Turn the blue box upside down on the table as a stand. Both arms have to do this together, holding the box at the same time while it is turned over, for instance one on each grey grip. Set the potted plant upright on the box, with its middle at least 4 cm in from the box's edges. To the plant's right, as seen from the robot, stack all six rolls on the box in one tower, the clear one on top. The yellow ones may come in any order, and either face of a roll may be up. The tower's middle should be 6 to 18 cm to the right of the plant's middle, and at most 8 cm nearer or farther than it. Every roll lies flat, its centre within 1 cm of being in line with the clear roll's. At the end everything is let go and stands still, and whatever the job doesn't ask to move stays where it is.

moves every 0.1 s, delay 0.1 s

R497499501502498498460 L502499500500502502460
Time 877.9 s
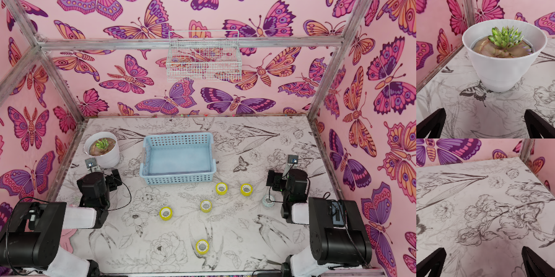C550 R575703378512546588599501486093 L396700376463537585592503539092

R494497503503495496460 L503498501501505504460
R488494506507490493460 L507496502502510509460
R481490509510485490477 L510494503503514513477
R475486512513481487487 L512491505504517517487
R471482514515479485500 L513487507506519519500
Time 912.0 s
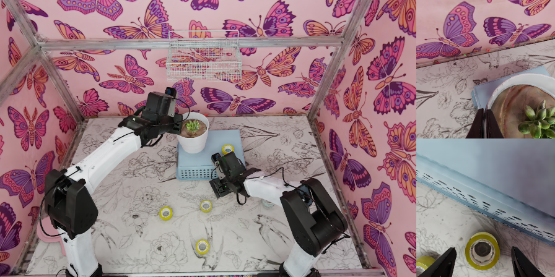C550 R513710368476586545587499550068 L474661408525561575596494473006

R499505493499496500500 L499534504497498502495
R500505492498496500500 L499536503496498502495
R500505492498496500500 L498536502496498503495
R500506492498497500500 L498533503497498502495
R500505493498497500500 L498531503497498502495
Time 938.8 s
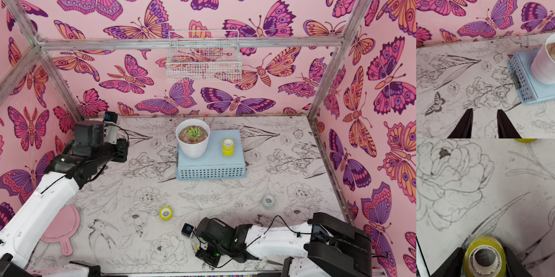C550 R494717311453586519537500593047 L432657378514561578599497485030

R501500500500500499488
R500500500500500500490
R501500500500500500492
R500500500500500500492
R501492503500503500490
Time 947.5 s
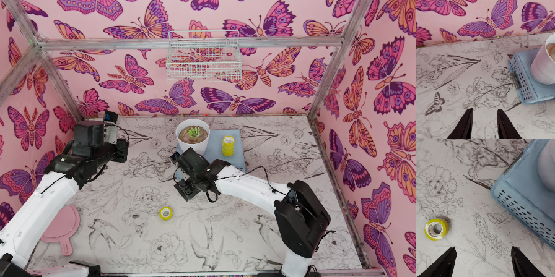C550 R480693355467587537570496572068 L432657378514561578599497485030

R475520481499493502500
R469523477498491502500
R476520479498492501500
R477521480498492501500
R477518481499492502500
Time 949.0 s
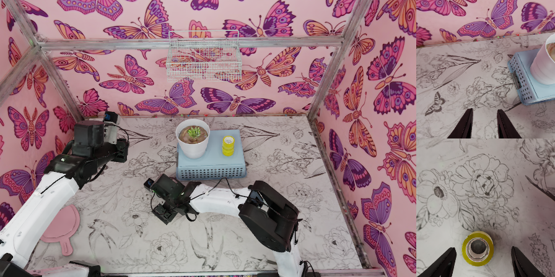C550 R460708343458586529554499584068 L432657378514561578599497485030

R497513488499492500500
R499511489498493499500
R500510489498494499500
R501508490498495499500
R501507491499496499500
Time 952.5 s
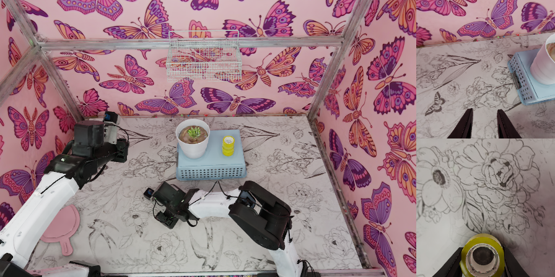C550 R460717340456587524548500588047 L432657378514561578599497485030

R512466511500508500490
R518449517500511500490
R526432524501513501490
R531422531503514503490
R537425531502513502490
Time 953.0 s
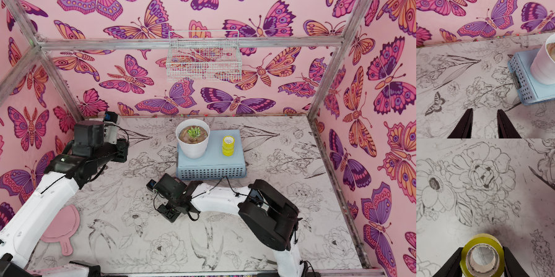C550 R465704346459587528557500582047 L432657378514561578599497485030

R542434528501512500490
R546442526500512498490
R548446525499512498490
R551447526500512498490
R553448527500512499490
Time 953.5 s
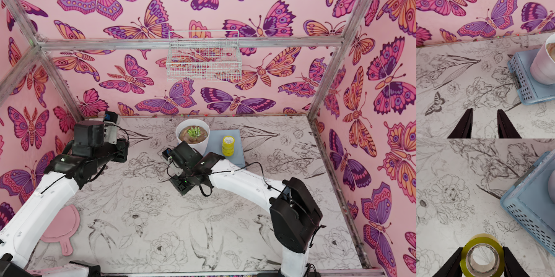C550 R479683361464586535570500571047 L432657378514561578599497485030

R550456525500511499490
R545464522500509499490
R540470519500508499490
R538476519501508500490
R536479522501508500490
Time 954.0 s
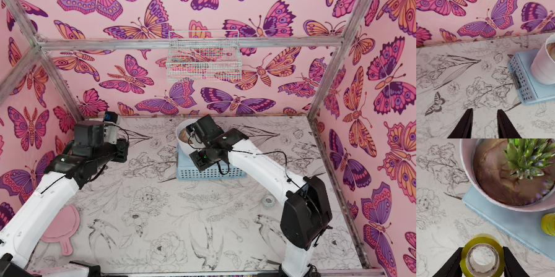C550 R496673374471587541581499559047 L432657378514561578599497485030

R535483524501508500490
R533485527501509501490
R530492529500508500490
R529499529499508500490
R527502530499508500490
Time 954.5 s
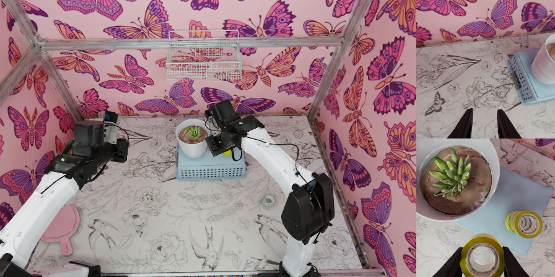C550 R510670387478586546589499546047 L432657378514561578599497485030

R524502527499508500490
R519500523500507501490
R514498517500506501490
R511499513500505501490
R508499511501506501490
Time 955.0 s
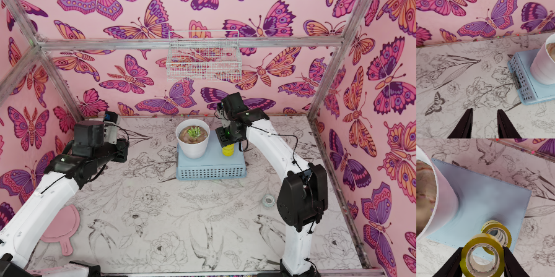C550 R518673397482587546593499538047 L432657378514561578599497485030

R508501510501506501490
R507500509501506501490
R507500510502506501490
R507500509502506501490
R505501508502506501490
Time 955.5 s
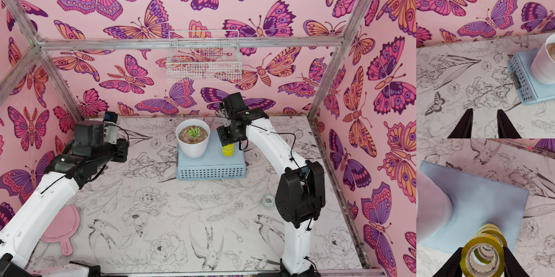C550 R519676399484587546594500534047 L432657378514561578599497485030

R505503506502506500490
R505504505501505500490
R505504503501504500490
R505502502
R505501501
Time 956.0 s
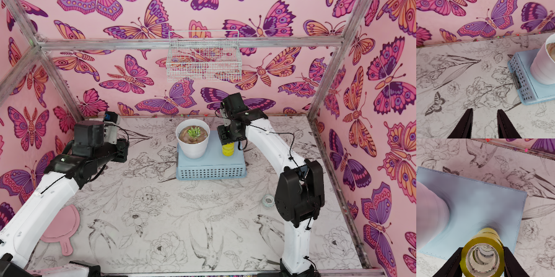C550 R519677400484587547595500531047 L432657378514561578599497485030

R505499501
R505499501
R504499500
R503498500
R502498499
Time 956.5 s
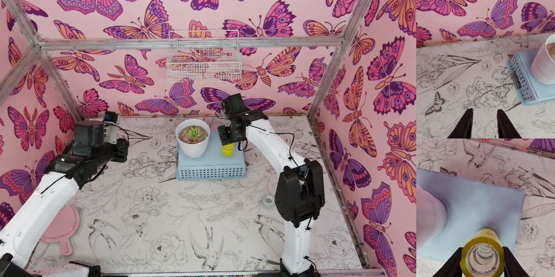C550 R520677401485586548596500529047 L432657378514561578599497485030

R502498499
R501497499
R501498499
R501498499
R501498498
R501497499
R501498499
R501498499
R501498498
R501498498
R500498499
R499498499
R499498499
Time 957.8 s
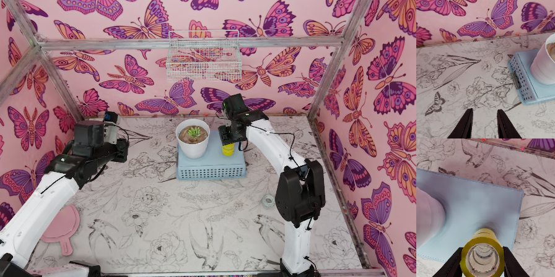C550 R520677401486586548596500528047 L432657378514561578599497485030

R499498499
R499498500
R499498500
R499498501
R499498501
R499498501500499500522
R499498501500499500522
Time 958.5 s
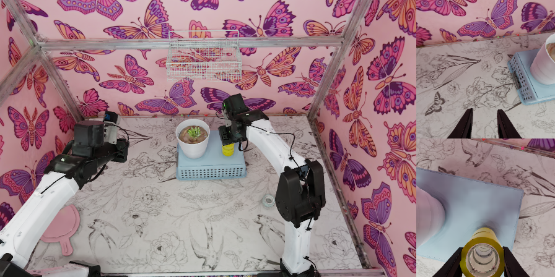C550 R520677400486587548596500528052 L432657378514561578599497485030

R499498501500500500515
R498497502
R498498502
hold
R502498494
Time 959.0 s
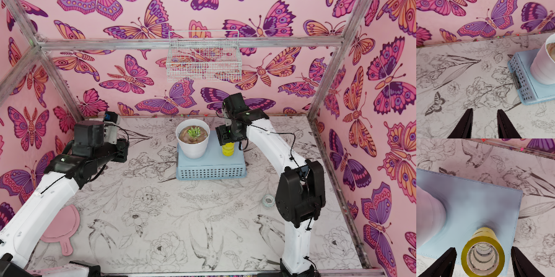C550 R520676400486587548596500528067 L432657378514561578599497485030

R505494486
R511493473500501501500
R516494462
R516496463500502501500
R516503468500503502500
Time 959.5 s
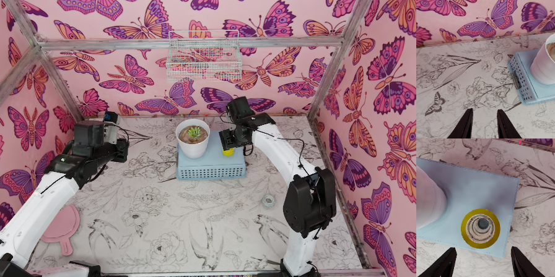C550 R525673390486587548596500528067 L432657378514561578599497485030

R518512470500504502500
R521520469499504501500
R522524472500504501500
R522524476502504501500
R522526479502504502500
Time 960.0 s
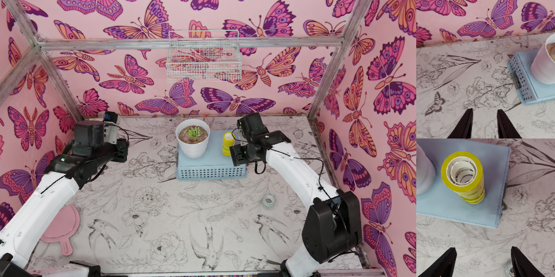C550 R534679376488587547597500524067 L432657378514561578599497485030

R521529481502504501500
R521530484502503501500
R521531485502503501500
R522531485503503500500
R521531484503502501500
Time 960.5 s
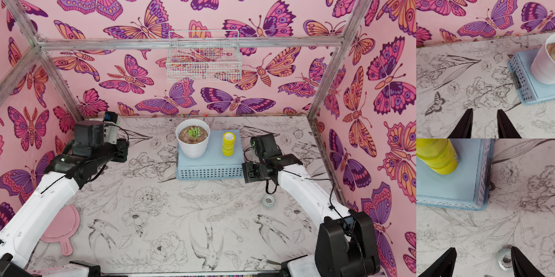C550 R545690367493588548599499516067 L432657378514561578599497485030

R520530484503501501500
R519530485503501501500
R516528486503501501500
R513525487
R509519491
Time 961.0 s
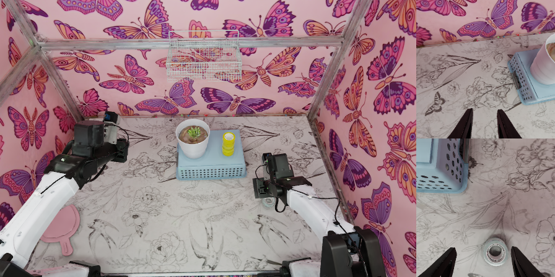C550 R554702358495587549599499511067 L432657378514561578599497485030

R506516494502499501500
R503515494
R502516493
R502515493500499501500
R502513495
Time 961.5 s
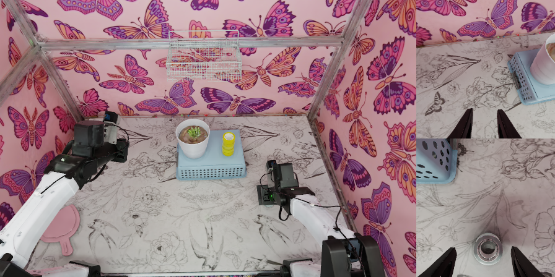C550 R558706356496587550599499510067 L432657378514561578599497485030

R501513496500500501500
R500514495
R499515495
R499514495
R499511497
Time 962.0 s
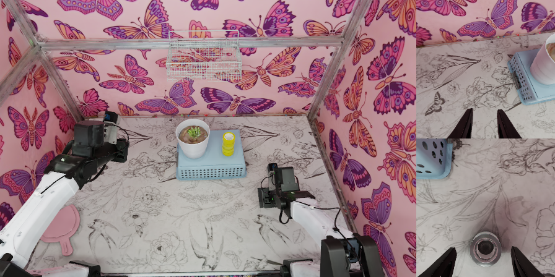C550 R558709355496586551600499510067 L432657378514561578599497485030

R499510497
R499509497
R499510496
R499510495
R498510495
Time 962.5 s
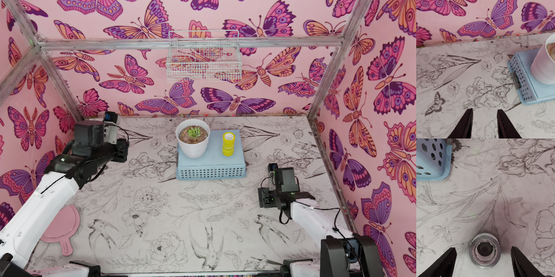C550 R558709356496586552600499509067 L432657378514561578599497485030

R498509495
R498507497
R499503499
hold
hold
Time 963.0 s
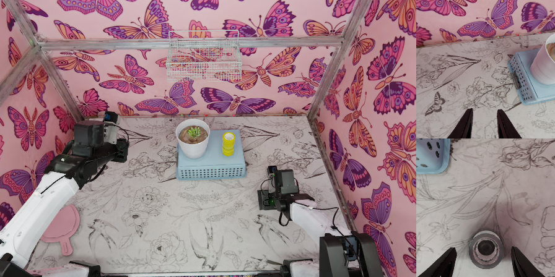C550 R558711354495586550599500510067 L432657378514561578599497485030

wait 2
R501507501
R501514503
R501518502
R501516502
R500506504503501500492
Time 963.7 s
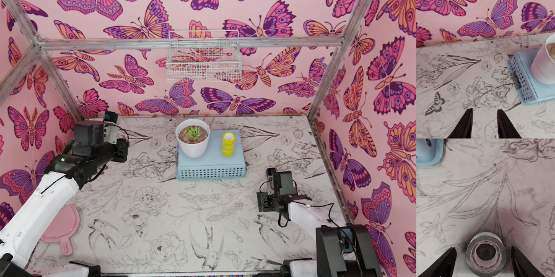C550 R558717354495588548599500511067 L432657378514561578599497485030

R500500505503501500492
R500498505503501500489
R501498503502501500493
hold
hold
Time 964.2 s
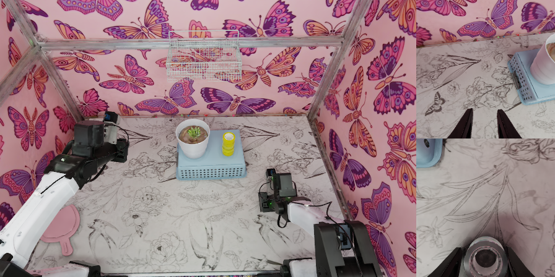C550 R558717355495586550599500510054 L432657378514561578599497485030

hold
hold
R501500500500501500492
R501500500500501500492
R501500500500501500484
R501500500500500500488
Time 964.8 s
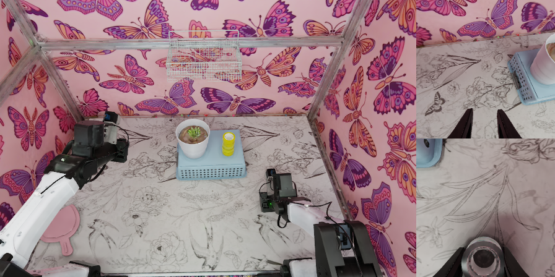C550 R558717355495586550599500510044 L432657378514561578599497485030

R500500500500500500490
R500500500500500500492
R500500500500500499492
R499491501
R497482503500499500490
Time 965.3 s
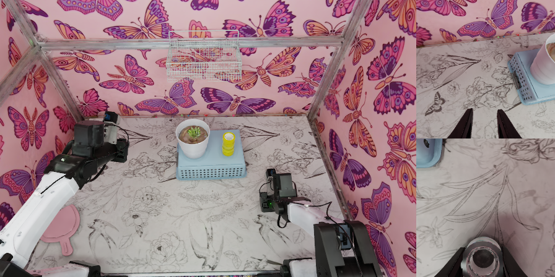C550 R558717355495586550599500510044 L432657378514561578599497485030

R491465511500498500490
R484449520501497500490
R478439527501496500490
R477439525499496500490
R477444521497497500490
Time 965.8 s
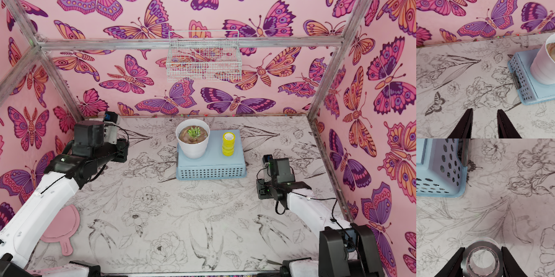C550 R552697365492583555599500515044 L432657378514561578599497485030

R477450519495498499490
R477454518494498499490
R477453520494498499490
R475454523495497499490
R473457526495497498490
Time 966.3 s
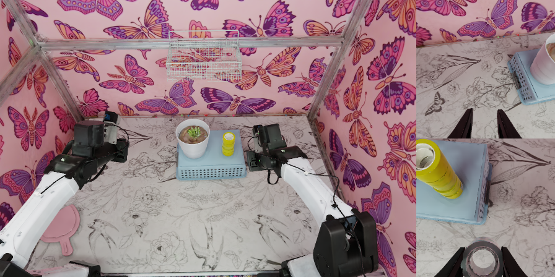C550 R541674378488583555598501519044 L432657378514561578599497485030

R473469525495497498490
R475480523495497498490
R477487521494497498490
R485494512495498498490
R483499514496498498490
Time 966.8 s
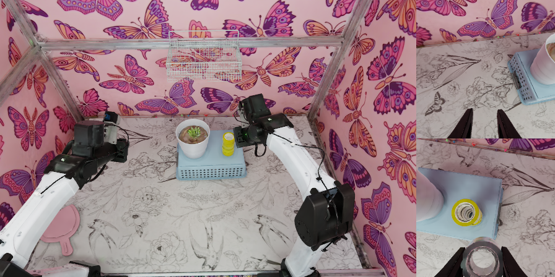C550 R530664391486584553597501524044 L432657378514561578599497485030

R483504514497498498490
R480504520498498498490
R483505517498498498490
R487506512
R491506509
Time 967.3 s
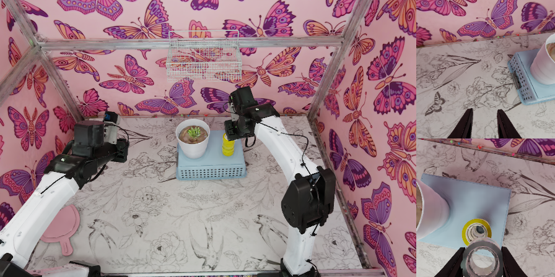C550 R524667398486586550597501526044 L432657378514561578599497485030

R492507507499499499490
R492506507
R492505507
R492504506501498499490
R493504506
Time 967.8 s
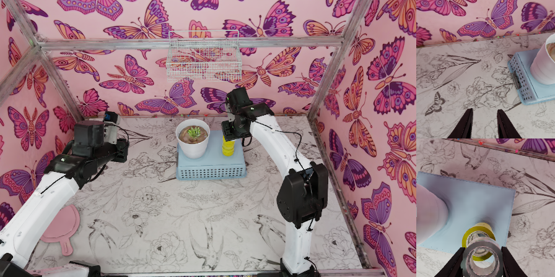C550 R522670399487587548596500527044 L432657378514561578599497485030

R494505506
R495506505
R495507503
R496506502
R496506502
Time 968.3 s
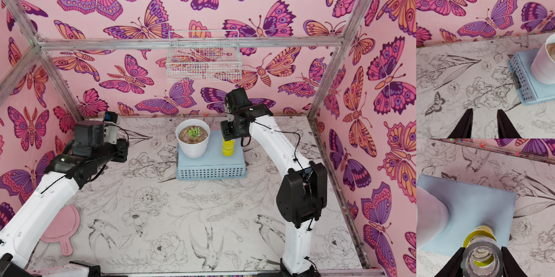C550 R522670400486586549596501527044 L432657378514561578599497485030

R497506502
R497506501
R497505501
R498503501
hold
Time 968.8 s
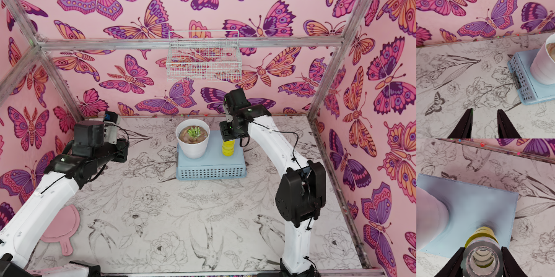C550 R521672401486586549596500527044 L432657378514561578599497485030

hold
R500498500
R500498500
R500498500
R500498500
R500498500
R500498500
R500498500
R500498500
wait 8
R500498500500500500525
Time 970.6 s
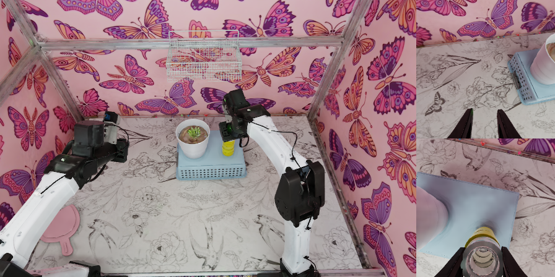C550 R521673401487586549596499528044 L432657378514561578599497485030

R500498500500500500525
R500498500500500500517
hold
hold
hold
